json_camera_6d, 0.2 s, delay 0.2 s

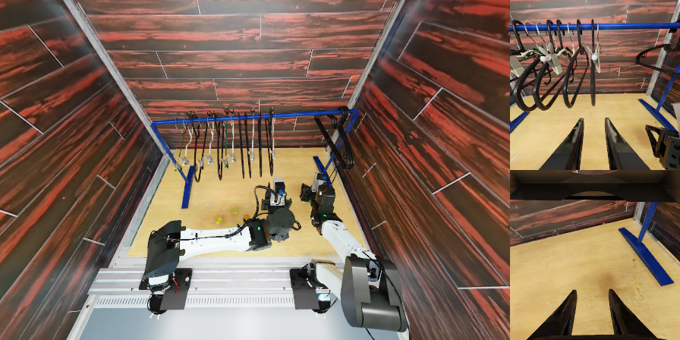R 260 80 770, -1 -45 89, 98 18 10, 45. L 70 58 595, -3 -78 63, 100 -1 4, 28. Camera 796, 0 -62 -79
{"right": {"position": [0.260, 0.080, 0.770], "rotation": [0.207, -0.875, -0.437, 0.978, 0.181, 0.101], "gripper": 0.045}, "left": {"position": [0.070, 0.058, 0.595], "rotation": [0.021, -0.630, -0.776, 0.999, -0.011, 0.036], "gripper": 0.028}}

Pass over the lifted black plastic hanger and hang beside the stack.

{"right": {"position": [0.260, 0.080, 0.771], "rotation": [0.207, -0.875, -0.437, 0.978, 0.181, 0.101], "gripper": 0.046}, "left": {"position": [0.072, 0.018, 0.627], "rotation": [0.028, -0.630, -0.776, 0.999, 0.006, 0.031], "gripper": 0.027}}
